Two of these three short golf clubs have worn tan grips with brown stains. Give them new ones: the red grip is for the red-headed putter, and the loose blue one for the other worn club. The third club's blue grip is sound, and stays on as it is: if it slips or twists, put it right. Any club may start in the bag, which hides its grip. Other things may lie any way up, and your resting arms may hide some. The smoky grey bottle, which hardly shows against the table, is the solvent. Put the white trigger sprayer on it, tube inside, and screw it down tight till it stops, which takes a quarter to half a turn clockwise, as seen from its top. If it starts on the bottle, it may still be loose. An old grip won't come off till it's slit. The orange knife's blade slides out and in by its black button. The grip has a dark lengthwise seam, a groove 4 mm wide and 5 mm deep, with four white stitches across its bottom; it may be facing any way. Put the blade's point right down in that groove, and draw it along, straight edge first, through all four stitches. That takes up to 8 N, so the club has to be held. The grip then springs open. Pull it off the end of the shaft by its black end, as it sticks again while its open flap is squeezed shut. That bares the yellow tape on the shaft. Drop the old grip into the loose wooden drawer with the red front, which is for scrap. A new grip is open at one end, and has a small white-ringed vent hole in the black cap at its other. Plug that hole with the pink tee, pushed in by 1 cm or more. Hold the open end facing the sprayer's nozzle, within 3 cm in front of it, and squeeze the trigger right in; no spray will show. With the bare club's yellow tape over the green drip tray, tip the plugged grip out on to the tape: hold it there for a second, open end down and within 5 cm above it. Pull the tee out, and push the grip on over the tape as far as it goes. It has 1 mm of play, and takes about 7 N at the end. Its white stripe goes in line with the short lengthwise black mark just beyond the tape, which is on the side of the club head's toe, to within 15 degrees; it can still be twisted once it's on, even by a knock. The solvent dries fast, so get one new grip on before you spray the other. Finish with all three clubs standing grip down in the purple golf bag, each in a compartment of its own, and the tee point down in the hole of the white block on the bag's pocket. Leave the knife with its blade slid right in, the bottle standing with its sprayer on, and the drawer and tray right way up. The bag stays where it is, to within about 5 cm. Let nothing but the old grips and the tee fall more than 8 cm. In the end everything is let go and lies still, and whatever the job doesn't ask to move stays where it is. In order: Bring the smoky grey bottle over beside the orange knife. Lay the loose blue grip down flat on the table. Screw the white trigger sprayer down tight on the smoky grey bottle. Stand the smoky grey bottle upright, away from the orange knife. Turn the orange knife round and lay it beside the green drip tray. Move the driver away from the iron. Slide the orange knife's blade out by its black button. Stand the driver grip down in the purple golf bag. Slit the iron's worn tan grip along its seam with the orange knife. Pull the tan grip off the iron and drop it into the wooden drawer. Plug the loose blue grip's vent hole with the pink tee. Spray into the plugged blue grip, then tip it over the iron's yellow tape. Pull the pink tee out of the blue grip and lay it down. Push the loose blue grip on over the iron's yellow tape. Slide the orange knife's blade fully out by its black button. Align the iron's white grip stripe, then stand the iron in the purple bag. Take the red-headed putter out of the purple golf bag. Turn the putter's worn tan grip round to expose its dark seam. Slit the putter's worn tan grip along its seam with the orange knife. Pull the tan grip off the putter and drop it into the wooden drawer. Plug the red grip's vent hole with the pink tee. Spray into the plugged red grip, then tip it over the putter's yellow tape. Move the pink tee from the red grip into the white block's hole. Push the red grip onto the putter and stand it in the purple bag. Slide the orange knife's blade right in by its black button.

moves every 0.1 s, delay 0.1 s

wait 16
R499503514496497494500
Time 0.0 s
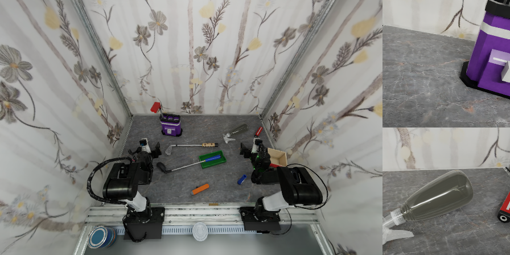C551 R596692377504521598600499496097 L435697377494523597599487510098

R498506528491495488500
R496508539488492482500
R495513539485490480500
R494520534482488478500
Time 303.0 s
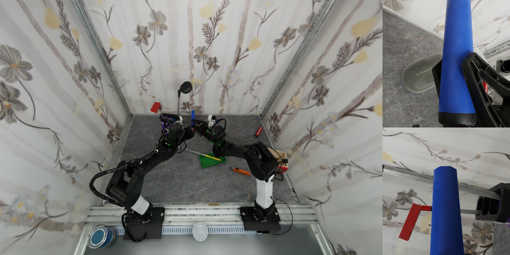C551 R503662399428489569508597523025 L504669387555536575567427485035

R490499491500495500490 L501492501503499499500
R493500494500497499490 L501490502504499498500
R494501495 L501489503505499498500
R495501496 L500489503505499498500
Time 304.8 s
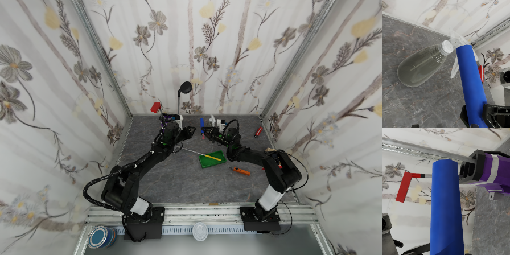C551 R518666383417506555517598514025 L502664386561533572570434472036

R553511503495510494490 L516502505507510507500
R554512504495512494490 L520501505508514508540
R553514500494511494490 L524500506510518509540
R549514501494511495490 L522500506509516507540
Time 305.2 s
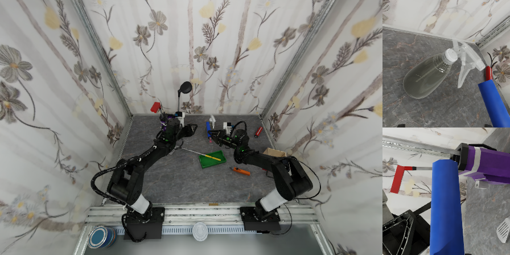C551 R529669378417512554520597510025 L506665391564534569572443461074

R545511504496512495490 L522505507510518508522
R540510505496512495490 L522507508511520509513
R534510507497512496490 L525506512514523510500
R530508511498512496490 L526508512516524510500
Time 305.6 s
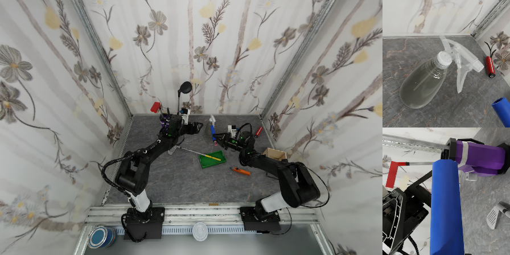C551 R535670375417515553522597506025 L511668397571534562570454446096

R526506514499512496490 L525510509517525510500
R525506514499512496490 L525512508517525509500
R525505515499513497490 L523513507518525508500
R526504516499513497490 L522513506518525507500
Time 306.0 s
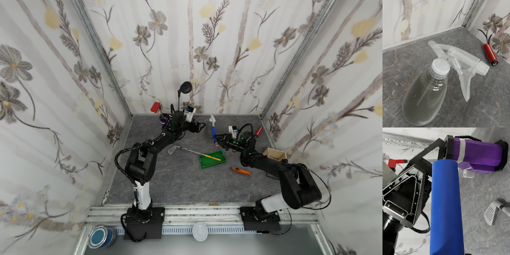C551 R535671375416516552522597506025 L516672404579532552561470427096

R526504516499513497490 L517508500514520505500
R526504516499513497490 L516507498513519504500
R525504516499514497490 L515507497512518503500
R525504516500514497490 L515508499512517502500
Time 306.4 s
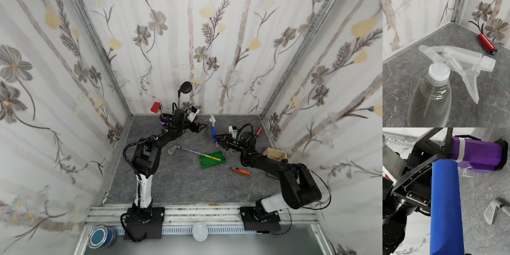C551 R536671374416516552522597506025 L519675408585530544550484415096

R525504516500514497490 L511510496508514502500
R525504517500514497490 L510510494506512501500
R525503517500514497490 L510506493506512501500
R525503517500514497490 L510505495507512500500
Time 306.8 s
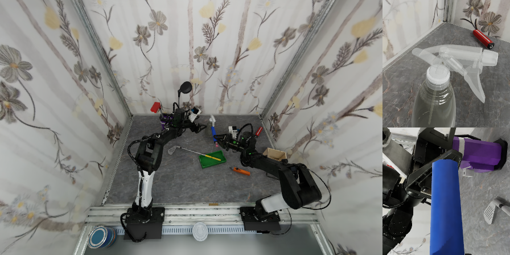C551 R536671374416516552522597506025 L521678410588529539543492410096

R525503517500514497490 L509508495506511500500
R525503517500514497490 L509510495505511500500
R525503517500514497490 L509509495505511501500
R523503515500513497490 L508505494504509500500
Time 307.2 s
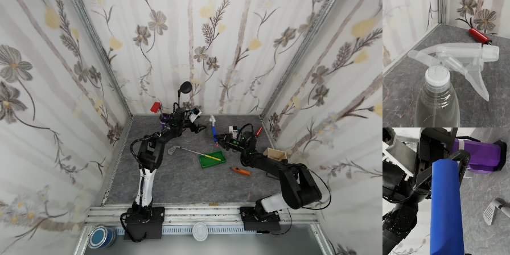C551 R538671376417516554522597505025 L522680412590527535537498407096

R517504512499510497490 L507503491502507500500
R510504508499507498490 L506503490500506500500
R507504506499506498490 L506504490499505499500
R506502506500505499490 L506504490498505499500
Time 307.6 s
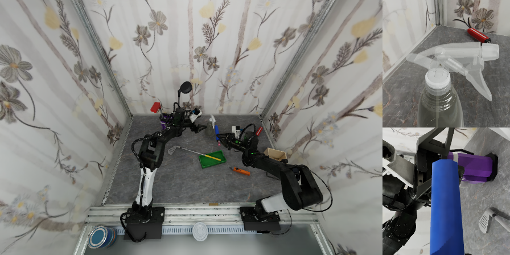C551 R540671377420517558524597504025 L522680412590526534535502406096

R506502506500505499490 L506504491498505499500
R506501506500505499490 L506504491498505499500
R506501506500505499490 L506505491498505499500
R506501506500505499490 L505504491498504499500
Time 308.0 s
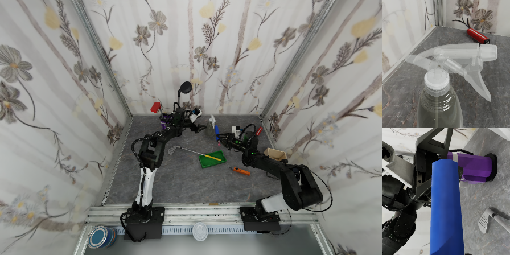C551 R540671377420517558524597504025 L522679412591526533534502406096

R506502506500505499490 L505505491498504500500
R506501506500505499490 L505505491498504500500
R505501505500504499490 L505505491497504500500
R505501504500503499490 L505505491497504500500
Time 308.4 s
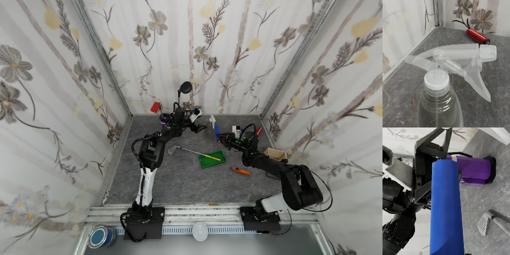C551 R541671378422518559524597503025 L522679412591526533534502406096

R504501504500503499490 L505505491497504500500
R504501504500503499490 L505505491497504500500
R504500504500503499490 L505505491497504500500
R504500504500503499490 L505505491497504500500
R504500504501503499490 L505505492497504500500
R504499504501503500490 L505505493497503500500
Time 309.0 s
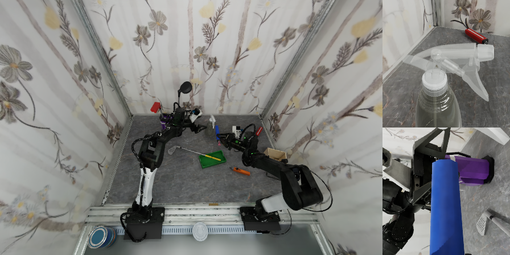C551 R541672378422518559525597503025 L522680411591526532532501405096

R504499504501503500490 L504504495
R504499504501503500490 L504503496
R504499504501503500490 L504503496
R504499504501503500490 L503503496
R503499503 L504503496
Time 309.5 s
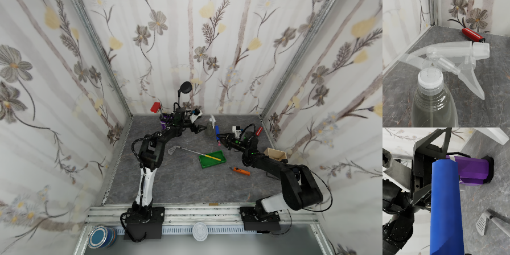C551 R541672378422519560525597502025 L522680411591526531532501405096

R502498503 L504503497
R501498502 L503503497
R501498501 L503503497
R500498501 L503503497
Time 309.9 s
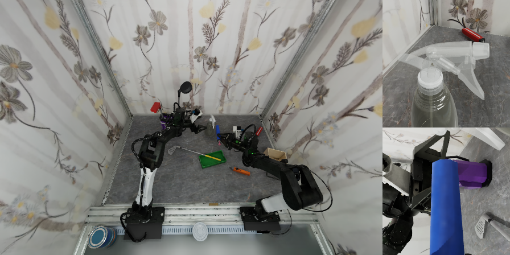C551 R542672378423518561525597503025 L522680410592526531532500405096

R500498501 L504503497
R500498501 L503503497
L503503497
L503503497
L503503497
L502503498
L502503498
L502503498
L502503498
L502503498
L501503498
L501503498
R500500504498496500490 L515506503
R499500508497493500490 L527508507
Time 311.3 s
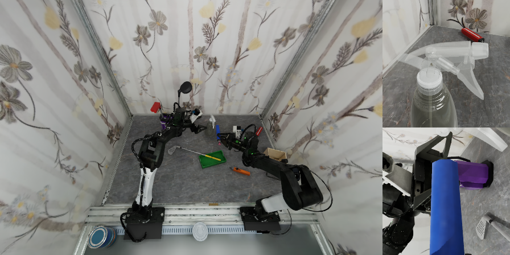C551 R542672378423518561525597503025 L523680411592526530531500405096

R499500510497490500490 L534509509
R496503509496489499490 L532509507
R494508504495488498490 L524506507499497501500
R494509501495489498490 L517504510499496500500
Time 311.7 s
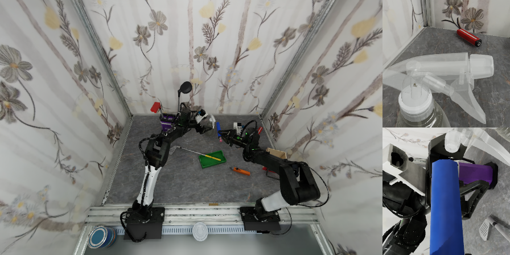C551 R543669383420518557524597504025 L534683412593526527528501404096

R495509500496491499490 L511502509499495500500
R496509499496493499490 L509502508499496500500
R496508499497494499490 L509502506499496500500
R496507500497494499490 L511501507499497500500
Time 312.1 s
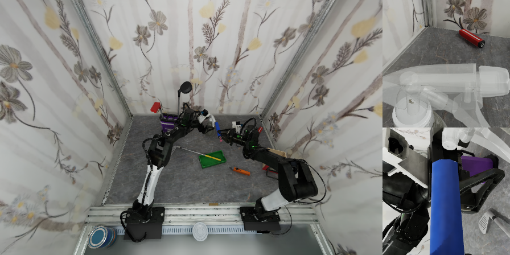C551 R542670383417519552524597503025 L536684414592526529530501405096

R497506501498495499490 L511502506
R497506502498495499490 L511502506
R497507501498495499490 L509503505
R497507502498495499490 L506502504
